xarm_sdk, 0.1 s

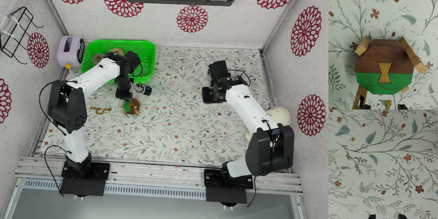R 319 -216 151, 38 7 -92, 16 -99 -1, 22. L 320 154 111, 0 1 -100, -100 3 0, 28. Camera -164 -44 912, 48 3 -88, 6 -100 0
right.set_servo_cartesian([318.9, -216.2, 150.5, -179.4, -22.6, 8.9])
right.set_gripper_position(198)
left.set_servo_cartesian([320.0, 153.7, 111.0, 179.8, 0.3, -91.9])
left.set_gripper_position(253)

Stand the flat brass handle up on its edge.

right.set_servo_cartesian([318.7, -216.2, 150.5, -179.4, -22.5, 8.9])
left.set_servo_cartesian([318.2, 165.8, 106.2, 180.0, 0.2, -92.7])
left.set_gripper_position(256)
